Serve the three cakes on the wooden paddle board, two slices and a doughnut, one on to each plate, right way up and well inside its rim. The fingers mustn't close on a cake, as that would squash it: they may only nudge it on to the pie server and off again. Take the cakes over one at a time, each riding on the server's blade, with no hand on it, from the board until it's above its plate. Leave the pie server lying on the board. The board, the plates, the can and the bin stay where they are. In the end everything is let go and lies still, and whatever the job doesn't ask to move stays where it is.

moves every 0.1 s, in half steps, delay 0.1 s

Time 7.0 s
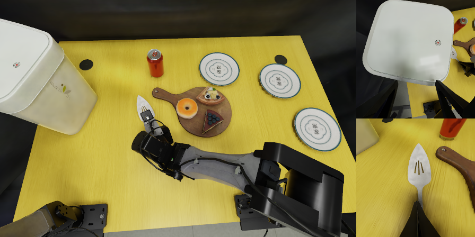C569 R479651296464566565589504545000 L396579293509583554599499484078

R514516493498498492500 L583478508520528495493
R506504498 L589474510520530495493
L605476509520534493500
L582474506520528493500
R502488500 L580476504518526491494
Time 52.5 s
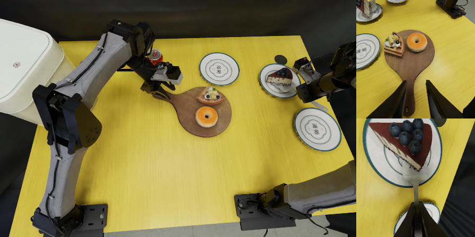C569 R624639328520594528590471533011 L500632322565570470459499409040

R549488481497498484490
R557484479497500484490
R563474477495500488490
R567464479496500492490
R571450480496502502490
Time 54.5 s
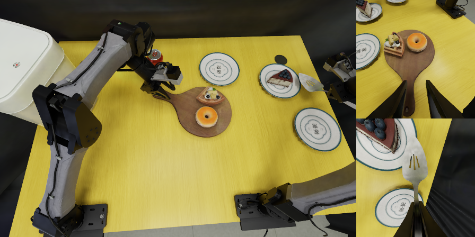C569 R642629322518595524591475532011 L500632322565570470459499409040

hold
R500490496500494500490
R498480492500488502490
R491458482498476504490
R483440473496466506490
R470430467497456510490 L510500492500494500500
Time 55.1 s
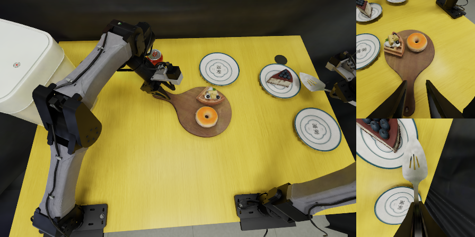C569 R643626322515595525590476537011 L500632322565570470459499409040

R458428460495450512490 L519500485500488500500
R440446457493448512490 L544498468500476500500
R426462454493448512490 L568490466508466498500
R432476459495458510490 L573486476512472495500
R424478462497460510490 L585486486516468493500
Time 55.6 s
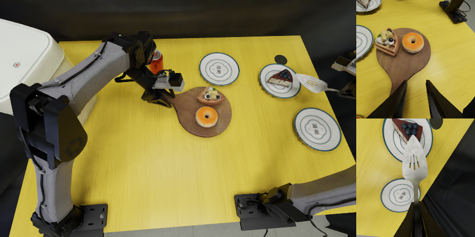C569 R638618317503597524577483561011 L502633313565571473470492405040

R414484460499458510490 L586498492514462493500
R420490462497464510490 L566508493510464497500
R410494463497460510490 L566516499510470495500
R398496467497454512490 L563524509514474493500
R384506464495450512490 L551544511512480493500
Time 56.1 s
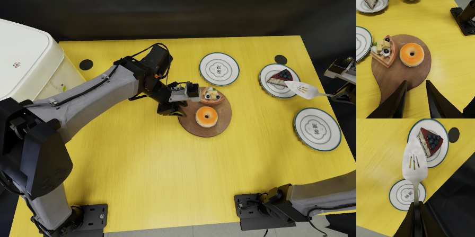C569 R629617313494597522564487576011 L513635307568572485487493401040

R380512464495450512490 L545554514512488493500
R404510467497462510490 L537538518512492491500
R410516469499468510490 L531542516510496493500
R410524471499472510490 L526556509506498498500
R413528474498474508490 L524564503
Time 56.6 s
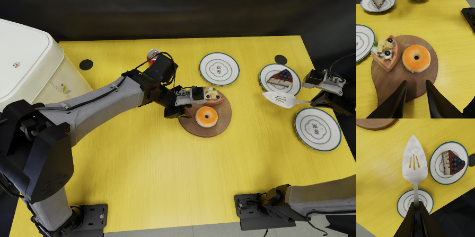C569 R613621308483597516544493590011 L517639309570571493493497400040

R413530484502474506490 L522568497
R415532490506476506490 L518564495
R419532488506478506490 L518556495
R425526490506478506490 L516548497
R436522493508482504490 L514548495
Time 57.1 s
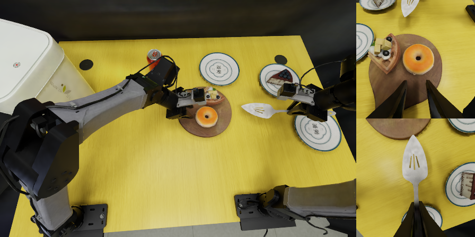C569 R598630305477597509530499595011 L519643309571571494493498400040

R444518493508484504490 L514548493
R450514493506486504490 L512548493
R458510492506490504490 L512548493
R464506492506492504490 L512548491
R465506488504492504490 L510540493
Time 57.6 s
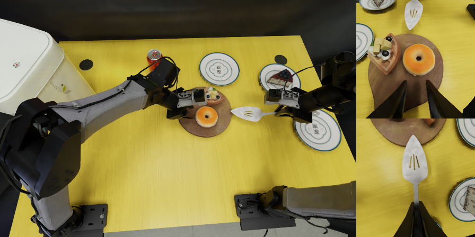C569 R591634305475596507522498598011 L519645309570571493493497400040

R465504488504492504490 L508520500
R465504488504492504490 L506500508506498498500
R463504486504492504490 L504492508504498496500
R465502486504494504490 L502494504
R469500488504494504490 L500494500
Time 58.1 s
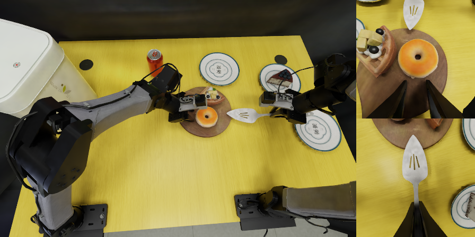C569 R588636305474596507518498598011 L520649308570571494494498400040

R475496489 L500494500
R479496489 L500496498
R479496487 L498496498
R479496487 L498496498
R479496485 L500494498
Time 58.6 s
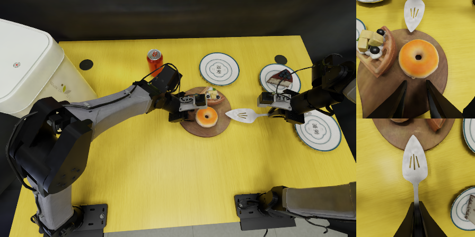C569 R587636305474596507517497598011 L520649308570571494494498400040

R483496489 L500494500
R490496493 L500494500
R496500496 L500494500
L500494500
L500494500
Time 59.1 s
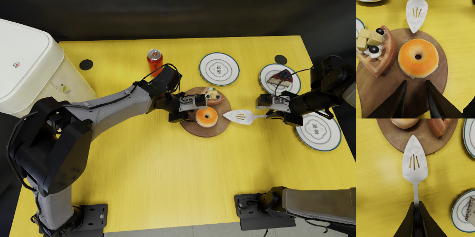C569 R584636303472596508516496599011 L520650308570571494494498400040

L500494500
L500494500
R496504502 L502494498
R492508500500500498490 L502494498502502500500
R486514501 L502494498
R482520501500502496490 L504494496
R488520505500504496490 L504494496
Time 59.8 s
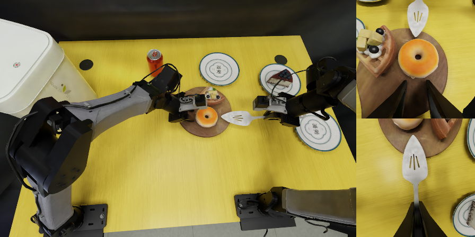C569 R582637303472596507514497599011 L520650308570571494494498400040

R496516506500506496490 L504496496
R504512508500508496490 L504496498
R508510506500506496490 L504496496
R506510502498506496490 L506494498
R506508500498504496490 L506496498
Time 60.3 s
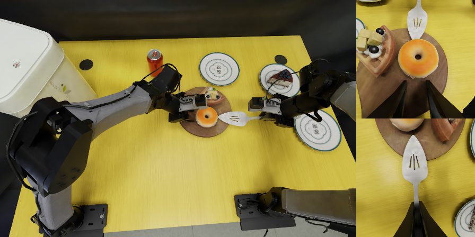C569 R580640303472596508514496599011 L520650308570571494494498400040

R506508500498504496490 L514494497
R508508500 L520494499
R508508500 L528494501
R506506500 L532494506
R506506500 L535496510
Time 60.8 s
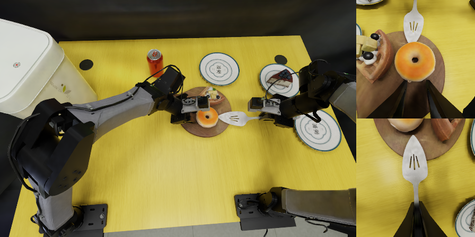C569 R580640303472596508515496599011 L523649307570571493492498400040

R506506500 L533506510
R506506498 L530516508496496504500
R506506498 L528526509494496506500
R506506498 L528536509494496508500
R506506498 L526542507494496508500
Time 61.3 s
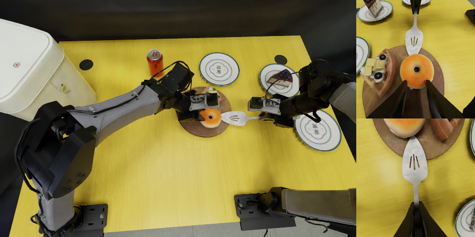C569 R580640303472596509516496599011 L530643307573568494490501400040

R506506498 L526542505495494510500
R506506498 L528544505493494510500
R506506500 L530544504493494510500
R504504500 L528546503493494510500
R504504500 L524546501493494510500
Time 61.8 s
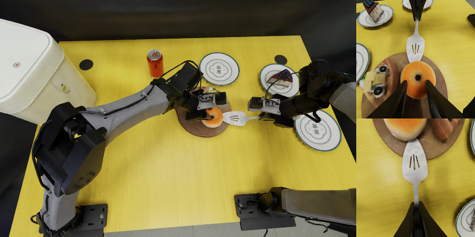C569 R580640303472596509516496599011 L537642307574567494490501400040

R504504500 L524546503493494510500
R504504500 L526546505495494510500
R504504500 L528546507495494510500
R504504500 L526546505495496512500
R504504500 L524548503493496512500
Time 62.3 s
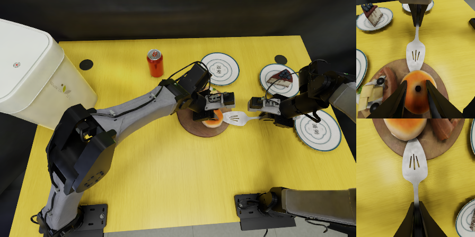C569 R580640303473596509516496599011 L543642307574567494491501400040

R504504500 L516548503493494512500
R502504500 L510548505495494510500
R502504500 L502546508495494510500
L501546510497494510500
L493542510497494510500
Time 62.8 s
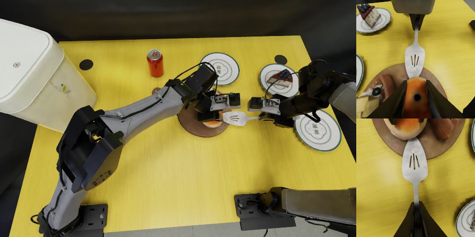C569 R580641303473596508516496599011 L546642306573568493490500400040

L485540511497494510500
L470530510497494510500
L454520510497494510500
L444500509497494510500
L442484507495496510500
L452478510498496508500
L462468510
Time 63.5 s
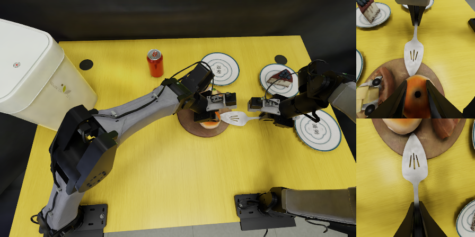C569 R581641304473596508516496599011 L542642306571570492492498400040

L472462507
L476462507
L477464511
L481464515
L483464517
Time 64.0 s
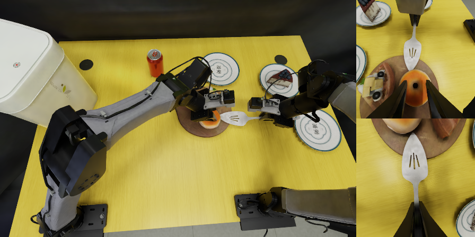C569 R581641304474596508516496599011 L538638305569571491492495400040

L487458519506500498500
L489452521506500496500
L489450521506500496500
L489454519506500496500
L491460516506500496500
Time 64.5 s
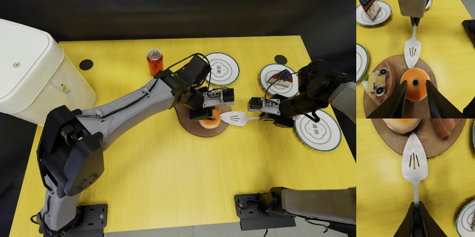C569 R581641304474596508516496599011 L537636305569572491492495400040

L493464516506500496500
L495466516506500496500
L495466516508500494500
L495468516508500494500
L495470516508500494500
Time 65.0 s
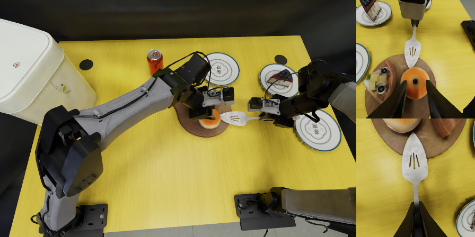C569 R581641303474596508516496599011 L537635305569572491492495400040

L495474514506500496500
L499482510
L500490506
L500500500
L500504496
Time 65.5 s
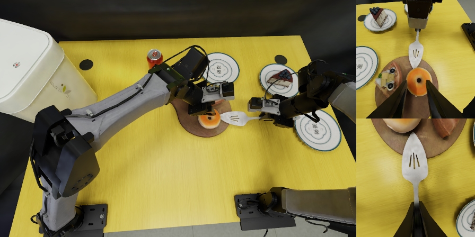C569 R581641303474596508516496599011 L536631308570571494492498400040

L500504498
L500504498
hold
R498498500 L486504499
R498496500 L474506497500496500500
R498494500500500498490 L444512495500494500500
R498494500 L422516494500492500500
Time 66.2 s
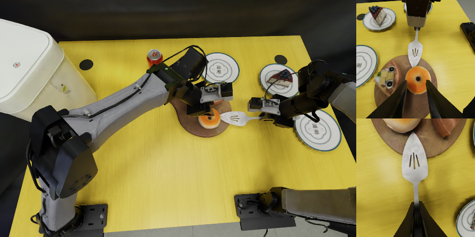C569 R581641303474596508516496599011 L534631307570571493493497400040

R498494500 L438514501504492498500
R498490500498500494490 L454524504506494496500
R498488500498500492490 L468540502508496496500
R498488500498500492490 L486558499506498496500
R502486502500500492490 L500560504504500496500
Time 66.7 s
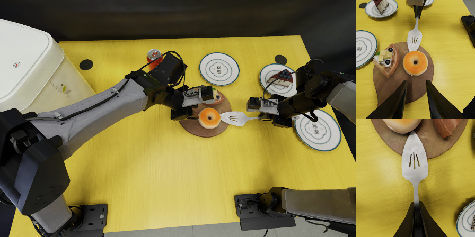C569 R580641303475597507516497599011 L521635305569572496498496400040

R504484502500500492490 L512552509506500496500
R504484502500500494490 L512548507
R504484500 L508562502
R504484500 L508570498
R504486500 L506576496496500504500
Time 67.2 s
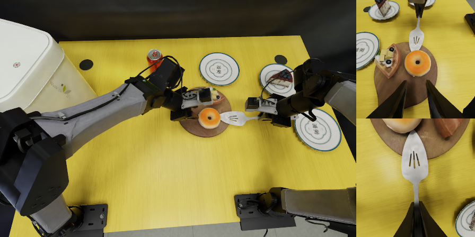C569 R580641304477597506516497599011 L522636307572569499498501400040

R504488500 L506582494494500504500
R500490500 L502586494492498506500
R498492500 L502580494492498506500
R498494502 L502578492492498506500
R496496502 L504578492492498506500
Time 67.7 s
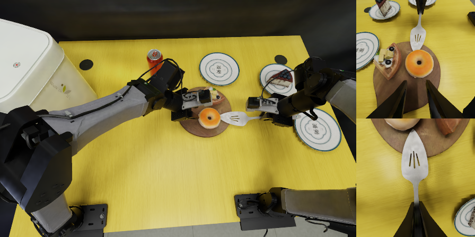C569 R581640303480598506516498599011 L523639308573568500498502400040

R496498502 L501576490490498507500
R496498502 L501574488490498508500
R496498502 L499570488490498508500
R496498502 L499568488490498508500
R496498502 L499568488490498508500
R496500502 L499568488490498508500
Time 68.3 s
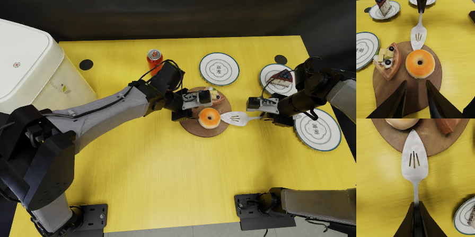C569 R581640303480598506516497599011 L523640308573568500498503400040

R496500502 L499560486490498508500
R496500502 L499538490494498504500
R496500502 L502512498
R496500502 L502498506
R496500502 L500496506
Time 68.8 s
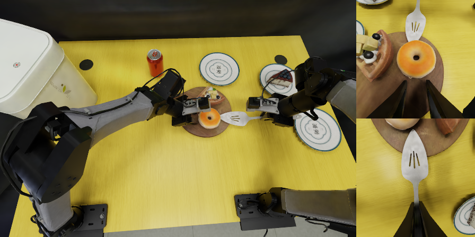C569 R581640303480598506516497599011 L523649306571570497498498400040

L498498504
hold
hold
hold
hold
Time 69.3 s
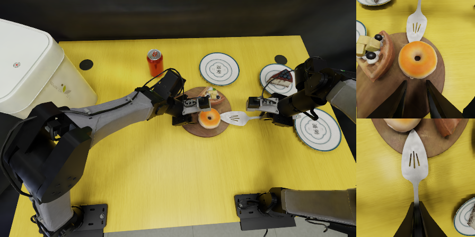C569 R580640303479598506516497599011 L523649306571570498499499400040

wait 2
L500498500
R500502502 L502500500
R500504502 L502502500
R502504502 L504502498500500502500
R502506502 L506504498
R500506502 L506504498
R500508502 L506504498
R500508500 L506504498
R500510500 L506504498
R500510500 L506504498
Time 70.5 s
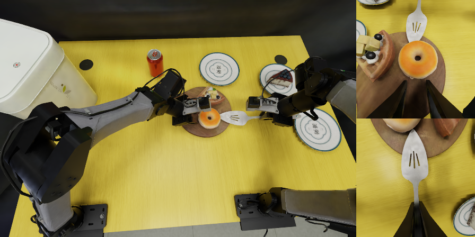C569 R580640304479598507516497599011 L523649306571571499499499400040

R500510498 L506504498
R500510498 L504504500
R500512496 L504504502
R500512496 L504502502
R500510498 L506498504
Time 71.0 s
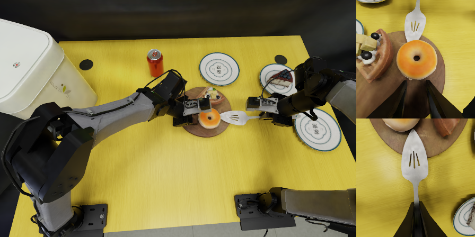C569 R580640304479598507516496599011 L524650306570571498499498400040

R500506500 L512494503
R502506500 L516492503
R502506498 L520494503
R502506498 L522494503502500498500
R500506498 L522494505
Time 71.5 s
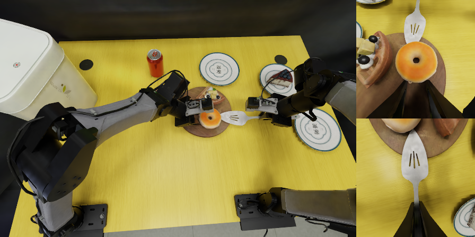C569 R580641304479597507516496599011 L526650306570571498499498400040

R500506498 L520494505502500496500
R502506498 L516492505
R502506498 L518492505
R502506498 L522490507502500494500
R502506498 L518490507504500494500
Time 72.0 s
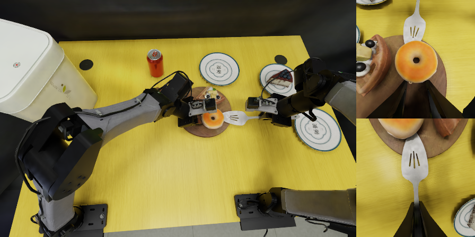C569 R580641304479597507516496599011 L529650305570571498499498400040

R502506498 L516492507
R502504498 L512490507
R502504498 L510492505
R502504498 L510492505
R502504498 L508492506
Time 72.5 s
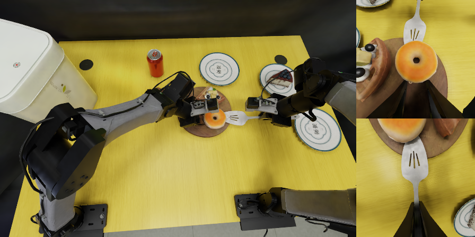C569 R580641304479597507516496599011 L530650305571570498499498400040

R502504498 L508492506
R502504498 L508492508
R504502498 L506492506
R504502498 L504494504
R502502498 L502496502
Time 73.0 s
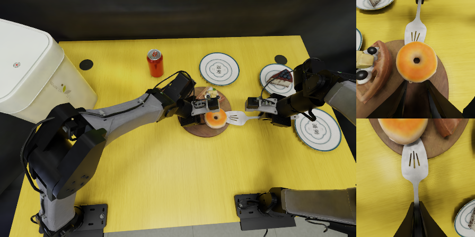C569 R580641304478597507516496599011 L531649306572569498499499400040

hold
R502502498
R504500498
hold
L504498500
R500500498 L508496500
L516496501500500496500
L520500501
R502502498 L524502499498500496500
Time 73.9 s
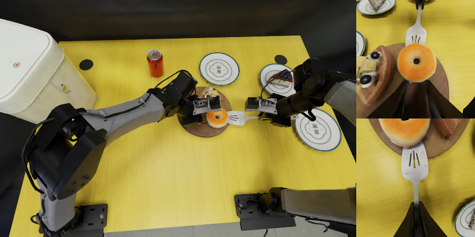C569 R580641304478597507516497599011 L533648306573568499498500400040

L526502499498500496500
L528502499498500494500
L530502498498500494500
L530502498498500494500
L532502498498500494500
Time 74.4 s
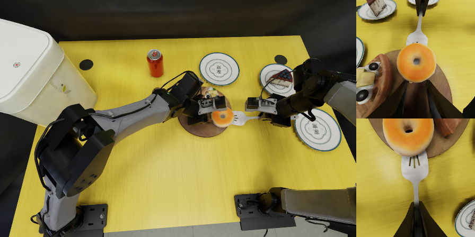C569 R580641304478597507516497599011 L538648307575566499499500400040

L532504494
L530504494496500496500
L522506495
L516510493
L508510494
